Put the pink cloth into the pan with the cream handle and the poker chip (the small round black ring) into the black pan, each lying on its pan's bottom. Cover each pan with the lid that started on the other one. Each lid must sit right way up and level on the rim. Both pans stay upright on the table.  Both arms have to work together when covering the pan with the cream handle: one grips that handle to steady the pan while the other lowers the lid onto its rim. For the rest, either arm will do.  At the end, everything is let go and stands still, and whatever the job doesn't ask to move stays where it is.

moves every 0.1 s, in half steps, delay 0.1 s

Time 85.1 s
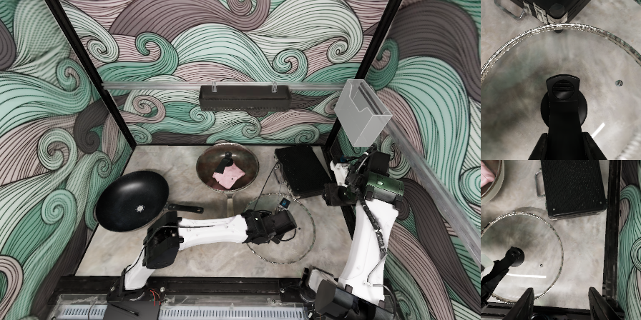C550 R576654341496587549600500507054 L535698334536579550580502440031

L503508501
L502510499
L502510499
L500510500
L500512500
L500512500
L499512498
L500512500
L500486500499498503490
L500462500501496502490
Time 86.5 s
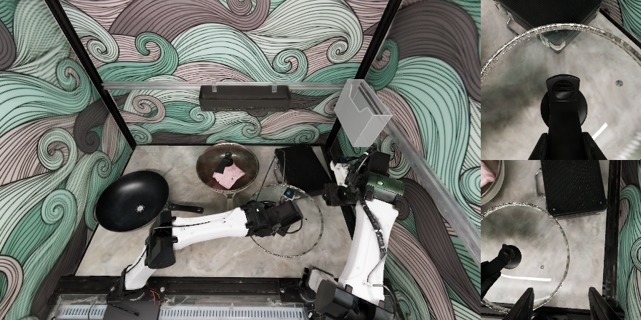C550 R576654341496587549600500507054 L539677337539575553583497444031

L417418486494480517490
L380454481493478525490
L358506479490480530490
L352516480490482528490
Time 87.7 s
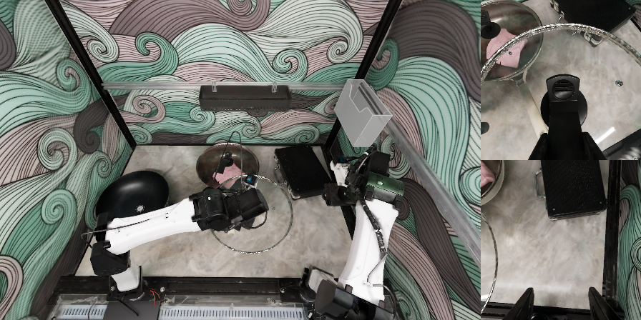C550 R576654341496587549600500507054 L504660332526578557591500458031

L391512496500486506490
L407510499500486506490
L408510500500486506490
L404516498501486508490
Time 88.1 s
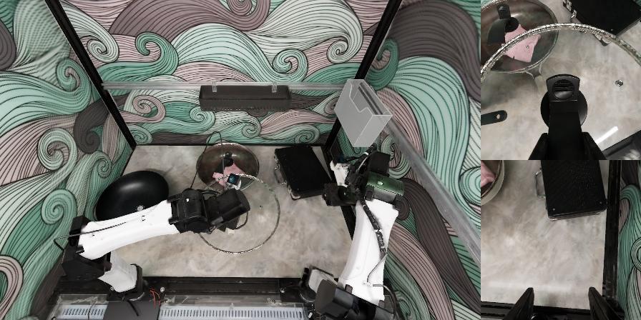C550 R576654341496587549600500507054 L492659331525577558592499461031

L391522496500486511490
L407522499500486511490
L405520499500486511490
L402522498498486512490
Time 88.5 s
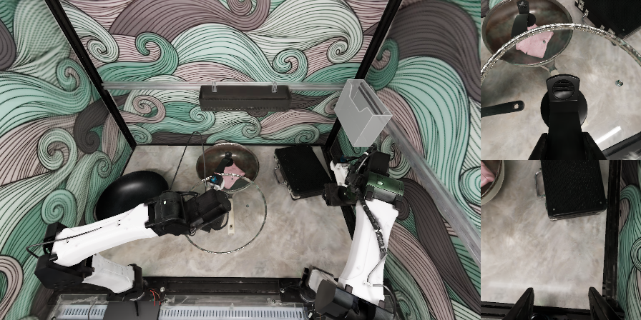C550 R576654341496587549600500507054 L480658330524577560594498465031

L390528495497486514490
L407528494497488514490
L406530492495490515490
L405534493495490515490
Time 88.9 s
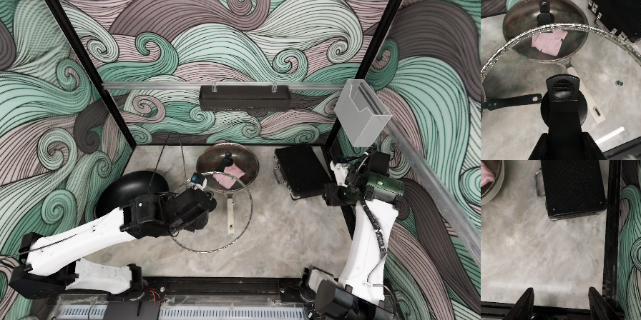C550 R576654341496587549600500507054 L468656330522576562595496470031

L393538491494488517490
L412538490494492517490
L415540491492494518490
L415546498491494516490
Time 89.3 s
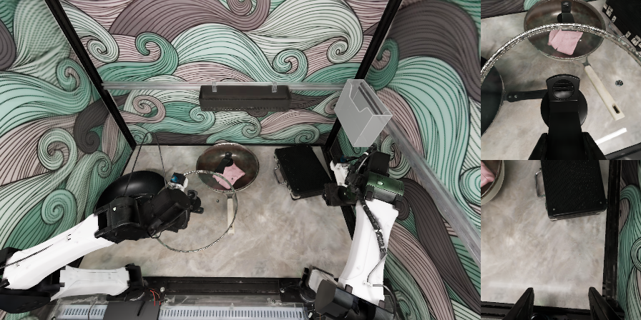C550 R576654341496587549600500507054 L454656330519574564597496476031

L403550500490494517490
L425546496489498515490
L435548498488500513490
L439554505486502512490
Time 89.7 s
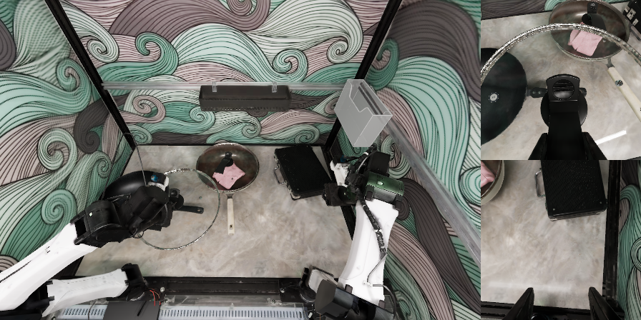C550 R576654341496587549600500507054 L440656332512573567599499484031

L437560510485502510490
L432560519487502510490
L443556525489506504490
L457552532489510500490
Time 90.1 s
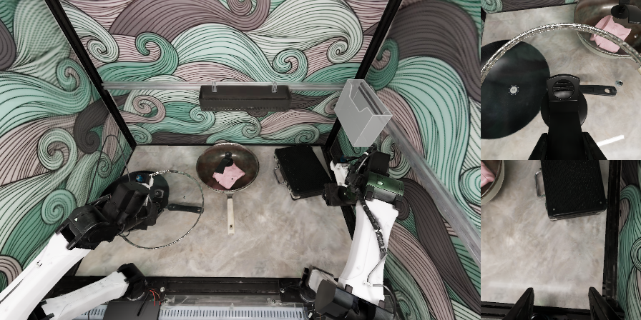C550 R576654341496587549600500507054 L423662334501576565600504494031

L466550539490514497490
L472548548493518494490
L475546551496518491490
L475546555498518490490
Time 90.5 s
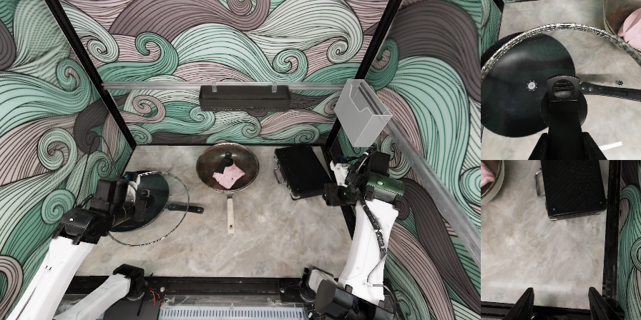C550 R576654341496587549600500507054 L410666339494578562600507500031

L476546559500520489490
L477544561501520487490
L474542564503518486490
L470540566505516485490
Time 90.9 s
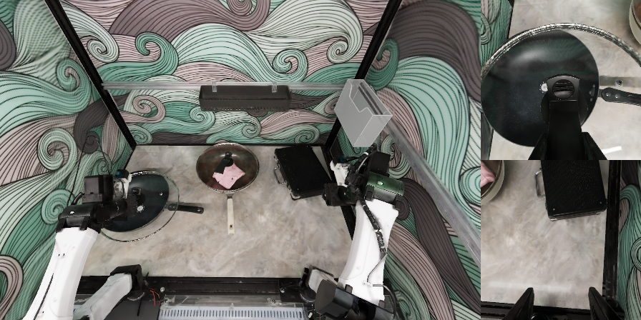C550 R576654341496587549600500507054 L399672344490580560600509504031

L471538568507516484490
L472538565509516484490
L478536563509516484490
L486532557510518483490
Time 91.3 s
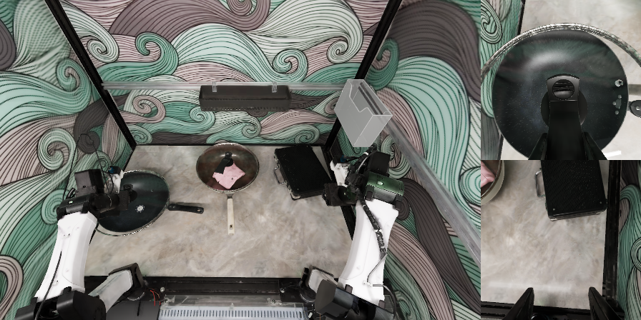C550 R576654341496587549600500507054 L388676351487580558599510508031

L497528551510518481490
L508522542511518480490
L514518540511518480490
L518516538511518480490
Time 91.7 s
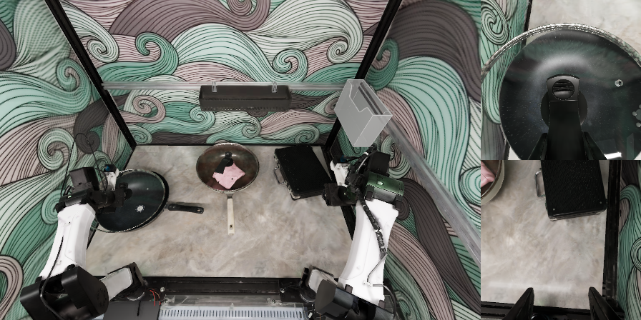C550 R576654341496587549600500507054 L382679354486580558599511509031

L519516536511516480490
L519514536511516480490
L520512533511516480490
L518512534511516480490
